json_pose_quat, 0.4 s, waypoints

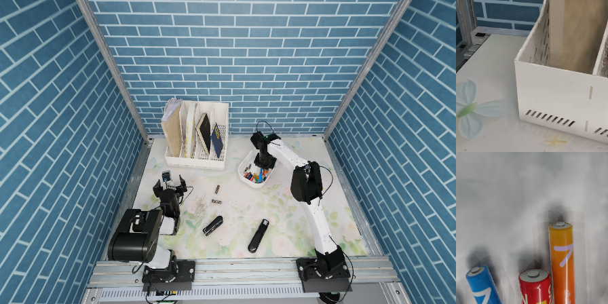R 467 -136 49, 11 -15 -98, -47 -88 9, 8. L 356 341 126, 95 27 -18, 27 -96 -3, 91. Camera -111 85 895, 64 -2 -77, -2 -100 1
{"right": {"position": [0.467, -0.136, 0.049], "rotation": [0.062, 0.967, -0.237, 0.072], "gripper": 0.008}, "left": {"position": [0.356, 0.341, 0.126], "rotation": [0.097, -0.762, -0.094, -0.634], "gripper": 0.091}}

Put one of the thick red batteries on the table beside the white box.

{"right": {"position": [0.466, -0.133, 0.022], "rotation": [0.054, 0.971, -0.224, 0.066], "gripper": 0.007}}
